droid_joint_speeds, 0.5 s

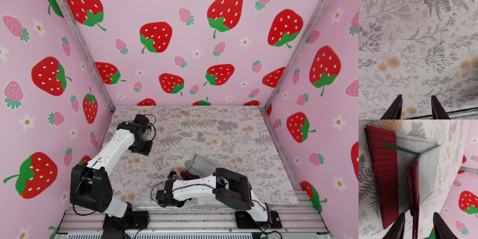R joints 81 125 85 -80 45 38, 165 -25 70, 64 -46 -61, 51 -34 79, 36. L joints -14 86 70 -65 0 0, 285 235 147, 15 -4 -99, -23 -97 0, 38. Camera -127 52 896, 64 0 -77, 0 -100 -1

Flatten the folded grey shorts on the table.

[-0.27, -0.39, 0.08, -0.19, -0.38, -0.16, 0.60, 0.00, 0.00, 0.00, 0.00, 0.00, 0.00, 0.60]
